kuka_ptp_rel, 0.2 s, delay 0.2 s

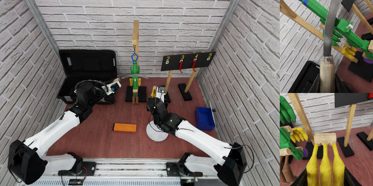R joints 47 66 53 -15 43 28, 319 -136 274, 93 0 -36, -5 -99 -13, 57. L joints -26 71 56 10 6 52, 379 101 341, 84 -53 -11, -41 -49 -77, 22. Camera -140 -39 904, 62 -1 -79, 0 -100 1

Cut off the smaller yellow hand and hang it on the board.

R: PTP_REL {A1 -11.92, A2 0.83, A3 -8.17, A4 17.08, A5 -11.74, A6 -4.39}
R: GRIP(46.5)
L: PTP_REL {A1 3.61, A2 -1.80, A3 -1.06, A4 -0.70, A5 3.71, A6 0.18}
L: GRIP(0.0)
